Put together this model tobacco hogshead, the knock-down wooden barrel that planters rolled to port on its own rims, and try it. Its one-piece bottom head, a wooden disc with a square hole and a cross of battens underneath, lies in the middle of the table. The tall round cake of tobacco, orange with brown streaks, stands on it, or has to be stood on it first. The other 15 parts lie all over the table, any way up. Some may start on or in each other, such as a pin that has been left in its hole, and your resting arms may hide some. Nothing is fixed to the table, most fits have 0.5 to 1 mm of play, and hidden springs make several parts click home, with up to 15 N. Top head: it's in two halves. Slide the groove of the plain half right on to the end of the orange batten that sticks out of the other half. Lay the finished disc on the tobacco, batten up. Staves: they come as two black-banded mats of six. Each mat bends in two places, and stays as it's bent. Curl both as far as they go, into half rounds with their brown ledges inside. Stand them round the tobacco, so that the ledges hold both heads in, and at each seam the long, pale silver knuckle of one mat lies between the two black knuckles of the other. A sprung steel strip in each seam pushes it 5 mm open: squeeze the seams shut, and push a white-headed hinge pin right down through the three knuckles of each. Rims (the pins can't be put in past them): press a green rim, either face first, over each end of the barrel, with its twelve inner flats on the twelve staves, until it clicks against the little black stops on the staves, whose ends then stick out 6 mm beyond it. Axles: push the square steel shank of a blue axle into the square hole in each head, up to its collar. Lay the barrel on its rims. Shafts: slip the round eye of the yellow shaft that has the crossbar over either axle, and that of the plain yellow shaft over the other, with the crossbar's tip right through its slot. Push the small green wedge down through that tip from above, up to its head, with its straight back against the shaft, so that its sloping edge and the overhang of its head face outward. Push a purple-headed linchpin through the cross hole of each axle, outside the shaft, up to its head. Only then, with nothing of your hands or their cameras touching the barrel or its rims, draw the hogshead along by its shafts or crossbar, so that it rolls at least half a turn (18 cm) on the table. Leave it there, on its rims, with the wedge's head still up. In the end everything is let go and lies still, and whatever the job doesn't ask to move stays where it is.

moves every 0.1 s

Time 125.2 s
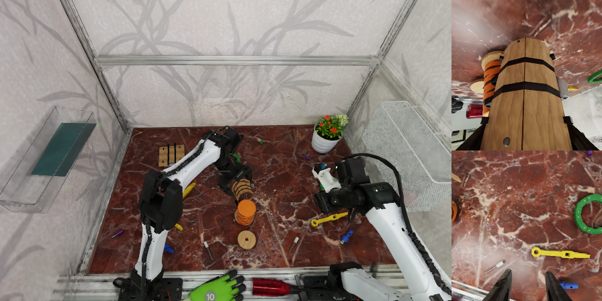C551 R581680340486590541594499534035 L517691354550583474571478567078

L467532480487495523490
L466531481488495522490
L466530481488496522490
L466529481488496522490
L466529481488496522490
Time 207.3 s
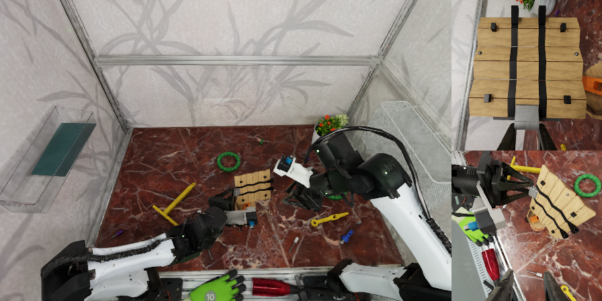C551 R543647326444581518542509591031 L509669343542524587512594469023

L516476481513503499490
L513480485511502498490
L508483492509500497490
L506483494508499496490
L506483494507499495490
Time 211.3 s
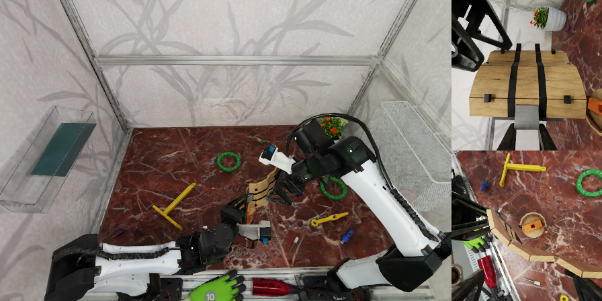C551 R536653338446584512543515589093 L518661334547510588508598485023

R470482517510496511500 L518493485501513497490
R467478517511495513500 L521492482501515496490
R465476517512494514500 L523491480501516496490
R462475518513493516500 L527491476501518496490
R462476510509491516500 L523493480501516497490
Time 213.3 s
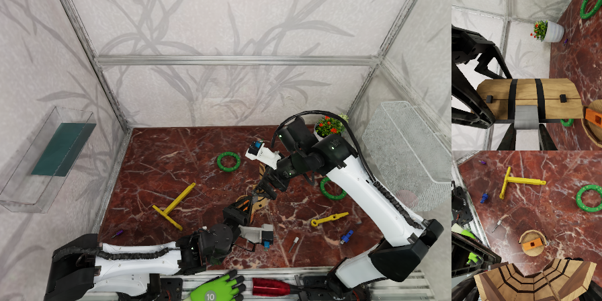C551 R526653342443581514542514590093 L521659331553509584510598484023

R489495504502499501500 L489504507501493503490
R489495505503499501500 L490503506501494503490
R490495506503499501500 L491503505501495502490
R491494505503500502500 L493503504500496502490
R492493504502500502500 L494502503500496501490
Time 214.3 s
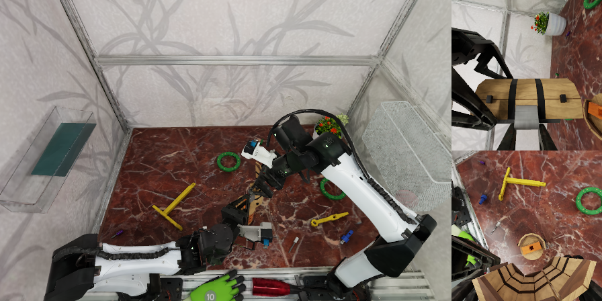C551 R524653344444582514542513590093 L519660333549509587509599485023

R497494501502500502500 L499502500
R497495501 L500503500
R498496500 L500503499
R499497500 L501503499
R499497500 L501502499
R499497500 L501502499
R499498499 L501502499
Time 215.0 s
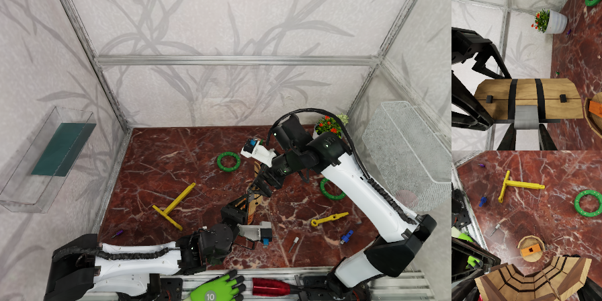C551 R523652344443581515542513590093 L519660333548509587509599485023

R500498499 L501502499
L501502499
L501502499
L501502499
L501502500
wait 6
R500500499500500501460
R500500499500500500460
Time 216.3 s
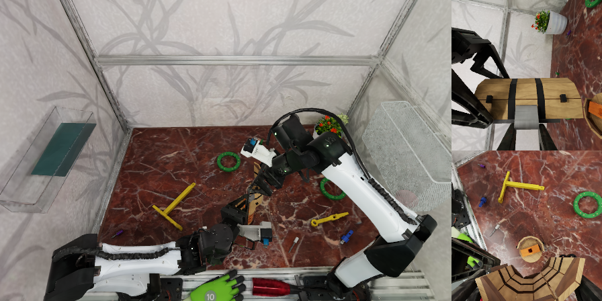C551 R523652344443581515540512591086 L519659333549508587510598485023

R500500499499500500460 L500502500
R500501502500502500460 L499503500
R500501502500502500460 L499503500
R500501502500502500460 L499503500
R500501502 L499503501
R500501502 L499503501
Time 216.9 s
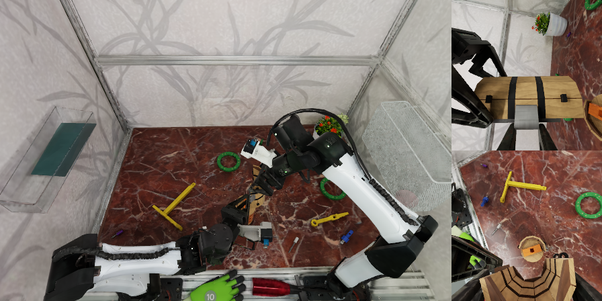C551 R523652343442580514540512591081 L519659333549508587510598485023

R500501502 L499503500
R500501502 L499503500
R500500502 L499502500
R500500502 L499502500
R500500502 L499502500
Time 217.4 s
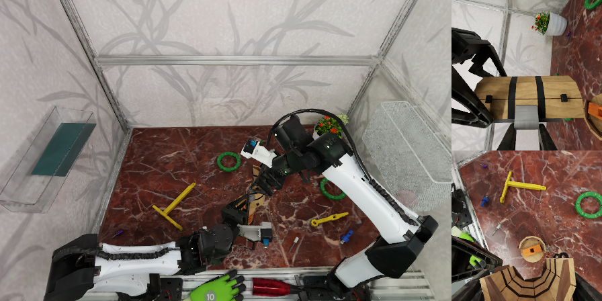C551 R523652344442580515541513591081 L519659333549508587510598485023

R500500502
L499502501
L499502501
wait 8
L500501500500500501514
L500501500500500501512
L500501500500501501510
L502497499
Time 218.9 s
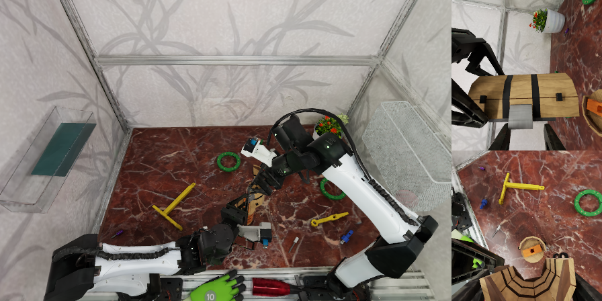C551 R523652344443580516544514589081 L519661333548510587507599485034

R500500500501497499490 L502497499
R500500499501496499490 L502497499
R500500499501497499490 L497497492
R500500499501497500490 L493496485
L485495474
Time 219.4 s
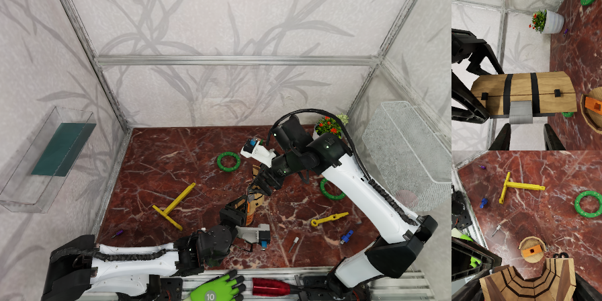C551 R522652344442580515542513590081 L517661331549510586505599485034

L481494467
L471495481494495496500
R501501498 L463494500490489494500
R513501492500503500490 L456499514484485493500
R525501486501506501490 L455502516481484493500
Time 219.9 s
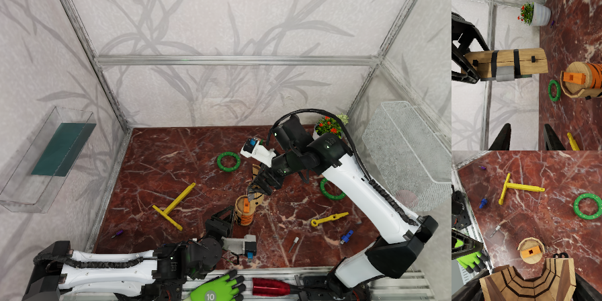C551 R523652344442580516542512590081 L505666326544521587502597476034

R536507478502508501490 L460499513480485491500
R539511474504510502490 L465497509480486489500
R529512481503509501490 L477496505484490490500
R525520485503510500490 L479496504484491489500
R523527489503511500490 L479495505484490488500
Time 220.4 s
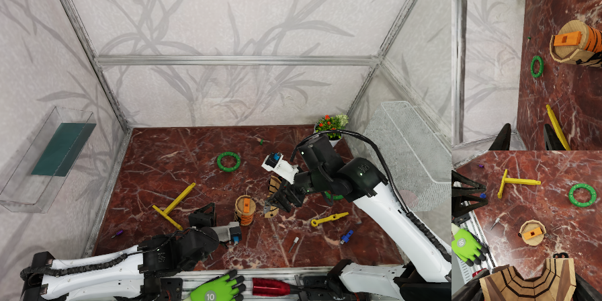C551 R536654334441577525547509588081 L492670330529540587510589456034

R521529491501511500490 L484490504487491487500
R521529490503511501490 L485489504487491486500
R519529492505512502490 L485490504486490485500
R516529493503510501490 L487488504489491486500
R512533497503511501490 L488487504489490485500
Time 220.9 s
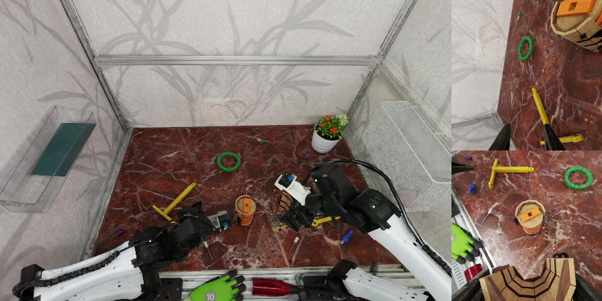C551 R544665327442575533555506583081 L482674332519554582522579443034

R508537502504512501490 L488488504489490485500
R506537502503511500490 L491486505491491485500
R503537504503510501490 L491487504491490485500
R499536509505510502490 L491487504490490484500
R499534509504509502490 L493485505492491485500
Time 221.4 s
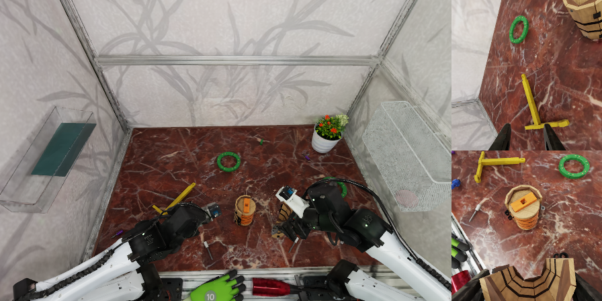C551 R546680325445574539562505579081 L474676334512566574537566435034

R496536510503508501490 L493485506492490485500
R492534514504507502490 L494487505491490485500
R492530513504506502490 L496486506494491486500
R484527517503505502490 L496486506494490485500
R474521522503504502490 L495488507493489485500
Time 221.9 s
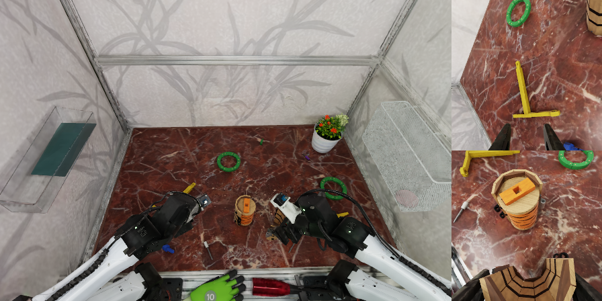C551 R542691328445572542564504577081 L467678334508575566553553434034

R475517520503504502490 L496486508495490486500
R474513521503504502490 L496486509494490485500
R474506521503505503490 L494487509493489484500
R480501518503505503490 L490487511492486483500
R487497513504504503490 L491488511492485483500
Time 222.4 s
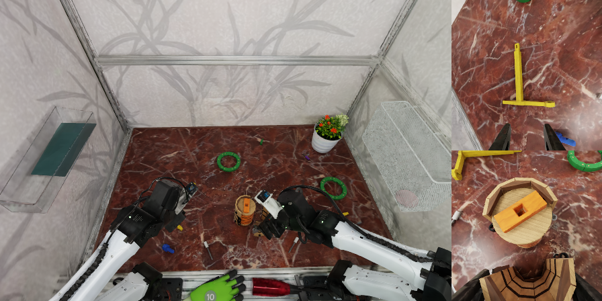C551 R533698334446573541564504577081 L459680336506583555572535440034

R496495508503504502490 L493489510492486483500
R498496505503504502490 L493489510493485483500
R499497504502504501490 L499487509497490486500
R499497504502503501490 L500487510498491487500
R499498503502503501490 L499485511499492488500
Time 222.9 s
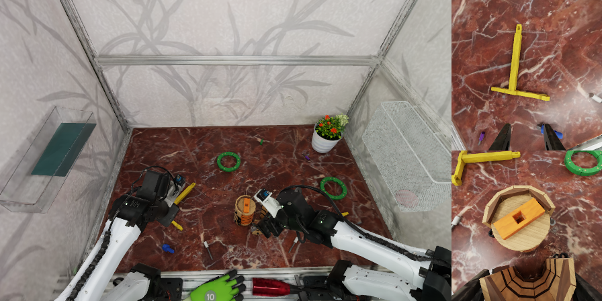C551 R532697335446572543565504576081 L453683337507590542585517450034

R500499503 L497485513499491488500
L500485512501494491500
L502485511502495491500
R501502499 L501484511503495492500
R501502498 L498485513502493492500
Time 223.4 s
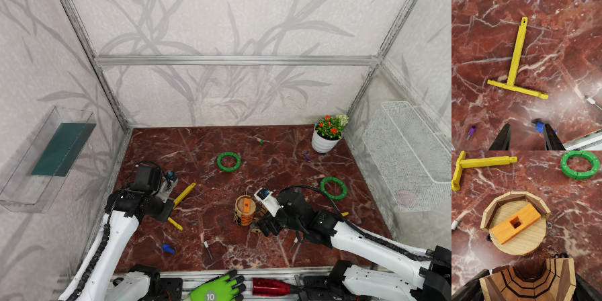C551 R532696336446571545567503574081 L450684337510592537591506459034

R501502498 L498485513502493492500
R501502498 L499486513502494492500
R501502498 L502485512504496494500
R501502498 L504484511505498495500
R501502498 L505483511506499497500
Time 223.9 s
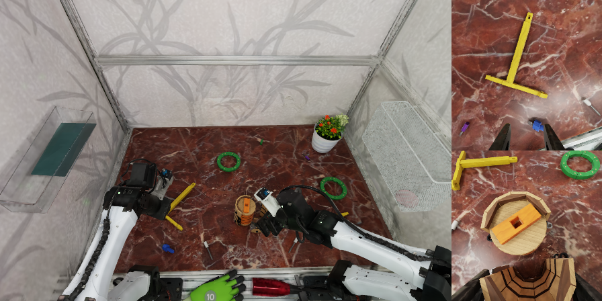C551 R532696336446571545567503574081 L448685337512593534594500465034

R501502499 L504483512506500497500
R501502499 L504483512507500498500
R501502499 L504484512507500498500
R501502499 L503487511506500498500
L502491508504500498500
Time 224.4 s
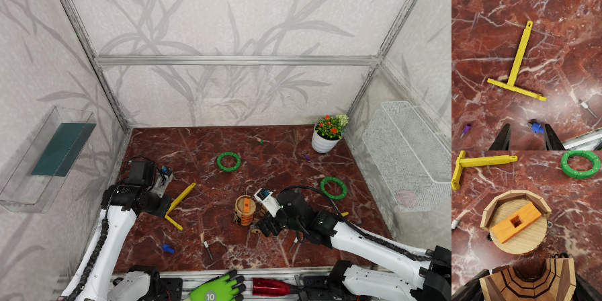C551 R532696335446571545567503574081 L449682339513592537594500466034

L502494506503500499500
L501497504
L500499503
hold
hold
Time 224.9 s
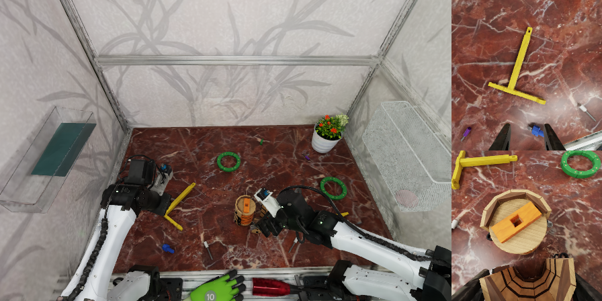C551 R532696335446571545567503574081 L449680340514591539594500466034

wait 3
R495502503501499500490
R490505505502498501490
R484506508503498501490
R480505510503498501490
R480501511503499502490
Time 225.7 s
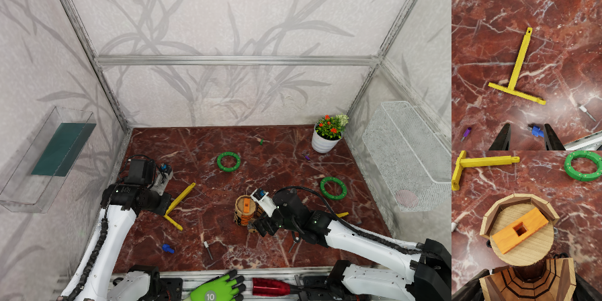C551 R528698337445570545565503576081 L449680340514591539594500466034

R483500511
R486500509
R488500508
R489500507
R490500506
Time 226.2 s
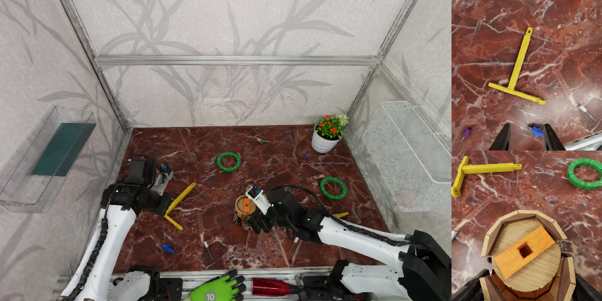C551 R524698339443569546565502576081 L449680340514591539594500466034

R490500506
R489500507
R490500507
R492500506
R494500504
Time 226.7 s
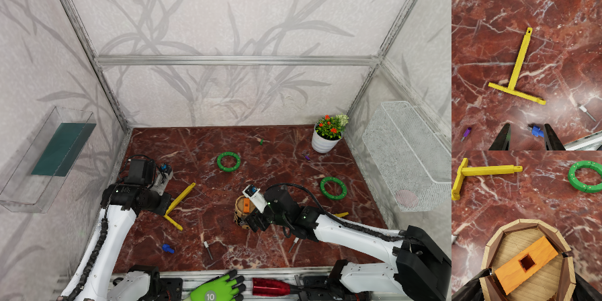C551 R522698340444569546565502576081 L449680340514591539594500466034

R495501503
R495501503
R496500502
R498501501
hold
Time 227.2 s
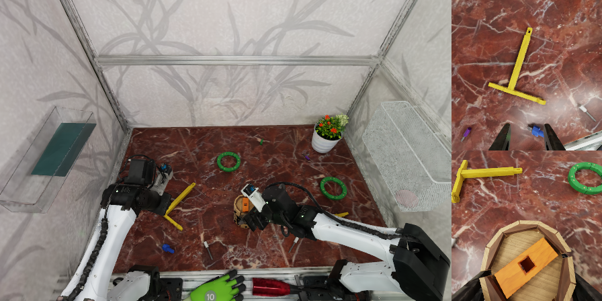C551 R521698341444569546565502576081 L449680340514591539594500466034

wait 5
R500501500
R500500500
hold
hold
hold
hold
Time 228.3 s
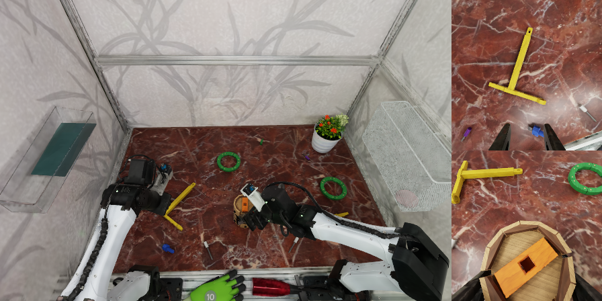C551 R521698341444569546565503576081 L449680340514591539594500466034

R501500499500500500514
R501500499500500500513
R501500499500500500512
hold
R500498500
